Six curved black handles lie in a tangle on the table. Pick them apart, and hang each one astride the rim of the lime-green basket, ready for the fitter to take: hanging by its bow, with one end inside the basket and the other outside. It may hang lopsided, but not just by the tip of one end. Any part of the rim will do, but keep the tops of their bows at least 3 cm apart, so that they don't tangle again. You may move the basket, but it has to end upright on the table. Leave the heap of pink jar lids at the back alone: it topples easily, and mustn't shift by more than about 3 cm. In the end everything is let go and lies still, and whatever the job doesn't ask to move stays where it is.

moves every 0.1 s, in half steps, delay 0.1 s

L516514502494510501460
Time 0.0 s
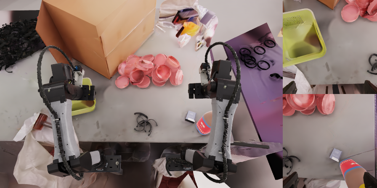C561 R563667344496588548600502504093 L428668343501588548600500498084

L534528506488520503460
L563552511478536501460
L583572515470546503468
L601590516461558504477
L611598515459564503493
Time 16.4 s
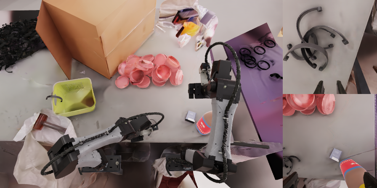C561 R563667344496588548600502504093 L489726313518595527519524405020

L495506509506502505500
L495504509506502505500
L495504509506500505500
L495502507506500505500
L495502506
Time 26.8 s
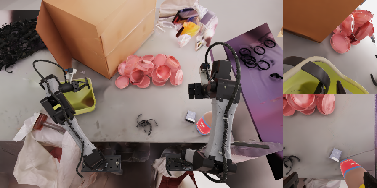C561 R563667344496588548600502504093 L406718389578539549561438451019

L455458469489494511500
L469454474487488525500
L491450477484482536500
L543454459479478544500
L578446453480474552500
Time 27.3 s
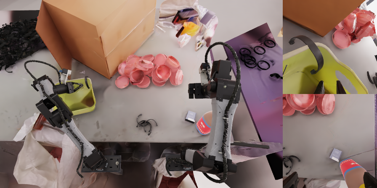C561 R563667344496588548600502504093 L402713382571550550570438463019

L610458440476472554500
L614472437472470553500
L607490430468464551500
L599500425466460548500
L596502420468456549500
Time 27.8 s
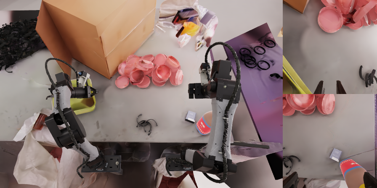C561 R563667344496588548600502504093 L436708362548578540587455482019

L592500420472454551500
L590498418474452551500
L588498417476450552500
L586500415478450550500
L586502413480452550500
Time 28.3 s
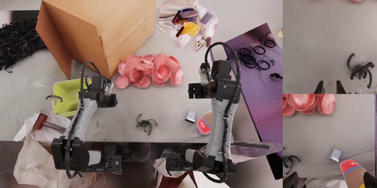C561 R563667344496588548600502504093 L465709342521594525598479497019

L586498417482454548500
L591490428487456547500
L598498435491462545500
L604506435493466543500
L590530454496474538500
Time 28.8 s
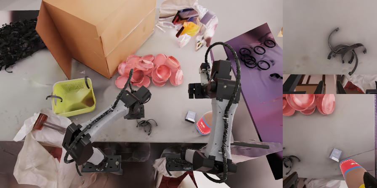C561 R563667344496588548600502504093 L494712325495599510600505505019

L576548472498480532500
L533562496501484526500
L507562513506490521500
L486544517508494515500
L480530514511496511500
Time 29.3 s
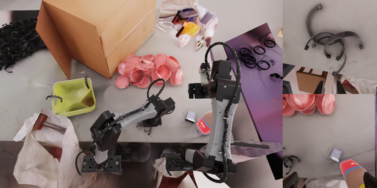C561 R563667344496588548600502504093 L502725321481598502598518509019

L478516514511496509500
L482506514513498508500
L486500515513498508500
L486498515513498508500
L484498514513498508500
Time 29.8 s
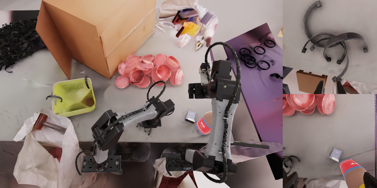C561 R563667344496588548600502504093 L501727321481598501598519509019

L484496516513498508500
L486496515511498507500
L491494511509498505500
L493494507506498503500
L496496504
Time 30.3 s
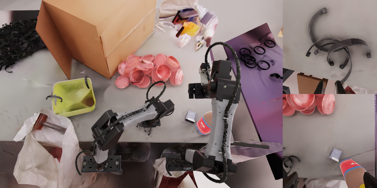C561 R563667344496588548600502504093 L499727323478597506597522511019

L498496500
L500496498
L500496498
hold
hold
L500496498
L500496498
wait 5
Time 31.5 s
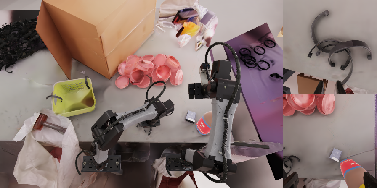C561 R563667344496588548600502504093 L499726323477597507597522511019

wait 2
L505528507507496493500
L511556513514490483500
L501570510512492487500
L501568512509494491500
L504550517507496495500
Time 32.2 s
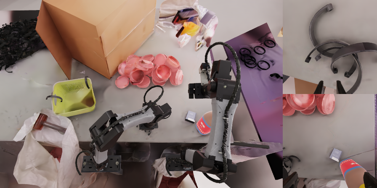C561 R563667344496588548600502504093 L497735321479597508597520514019

L502542516504498496500
L499534512
L495532507502498502500
L495528506
L497522508
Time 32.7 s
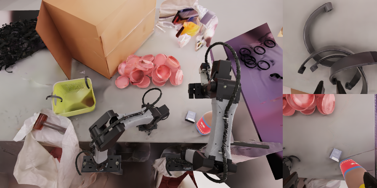C561 R563667344496588548600502504093 L496738322481598509597518515019

L495522506500500504495
L495520506500500504495
L495520506500500504494
L495520506500500504495
L495520506500500504495
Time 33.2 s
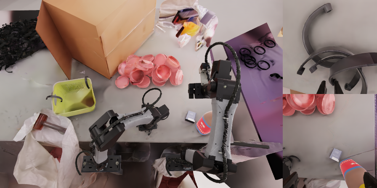C561 R563667344496588548600502504093 L496739323481598509597517515009

L496518504500500504495
L498514502500500504495
L500506502
L500504502
L500504502
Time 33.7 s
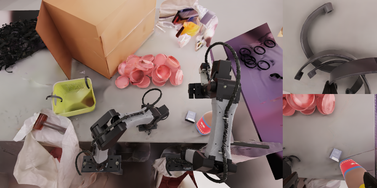C561 R563667344496588548600502504093 L496740323480598508597519516002

L500504502
L492494497497500506500
L487484492497500508500
L481460490495500509500
L478438485495500511500
L494414497500500502500
L511396507505500493500
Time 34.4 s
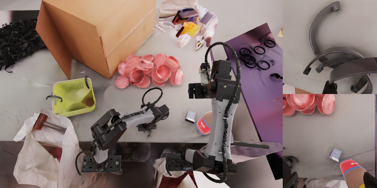C561 R563667344496588548600502504093 L494737322475597506596524515002

L511412505505500491500
L504432500505500493500
L495456493
L493466493
L496468496
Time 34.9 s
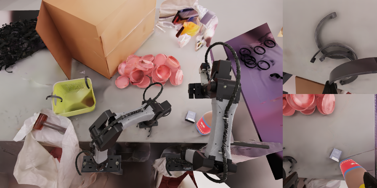C561 R563667344496588548600502504093 L496730323476597508596522515002

L498468496503500494500
L502470498503500494500
L504478498
L504490500
hold
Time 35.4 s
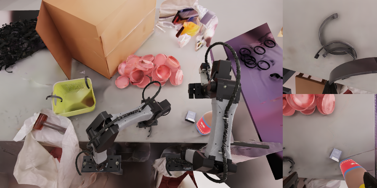C561 R563667344496588548600502504093 L496725323479597509597520515002

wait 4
L472490497501492506500
L444476498503486512500
L405456499506476519500
L375442502509468525500
L353434501511462531500
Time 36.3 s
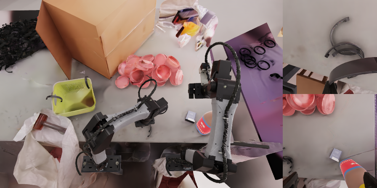C561 R563667344496588548600502504093 L487719324474596509594523525002

L343432502512460534500
L337434503512462534500
L335436503512462534500
L336440507512464534500
L340444510511466531500
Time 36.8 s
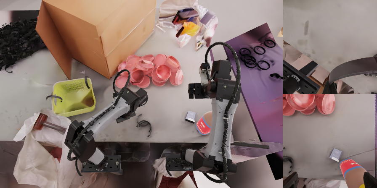C561 R563667344496588548600502504093 L458705328459591509580530552002

L339452514511466531500
L341458518513468530500
L340468526515470530500
L341478534519470528500
L344504541521466529500
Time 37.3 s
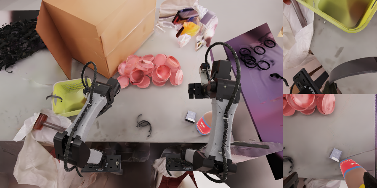C561 R563667344496588548600502504093 L423696332444583503553533578002

L348526545523464529500
L373556538523464527500
L395578536521464525500
L430594530514470522500
L453598527510474517500
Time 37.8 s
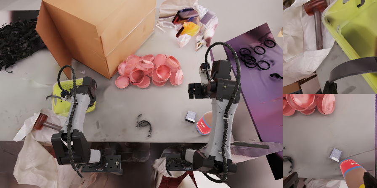C561 R563667344496588548600502504093 L402709335435576494529531591002

L470586519507484513500
L479574512505490509500
L485556504501494508500
L488544497497496506500
L490530497497496506500
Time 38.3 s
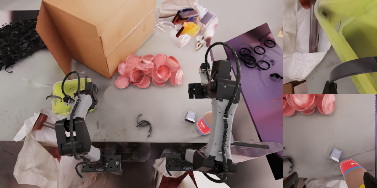C561 R563667344496588548600502504093 L400720335434575491524532592002

L490520497497498506500
L490514499497498506500
L490514497497498506500
L491514495495498506500
L491514495495498506500
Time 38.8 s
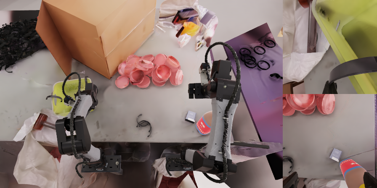C561 R563667344496588548600502504093 L399721335434575491524532592002

L493512495495498506500
L496506498
hold
hold
hold
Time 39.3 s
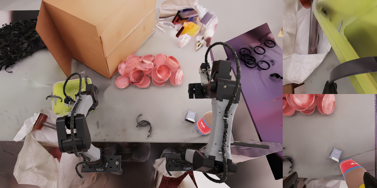C561 R563667344496588548600502504093 L398722335432573489522534592002

hold
hold
L499502508
L496502516
L496500516
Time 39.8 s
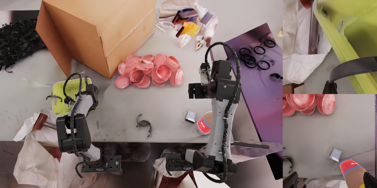C561 R563667344496588548600502504093 L398723335432572488522536591002

L498492518
L500492516
L500492514
L500492514504500498519
L500492514504500498519
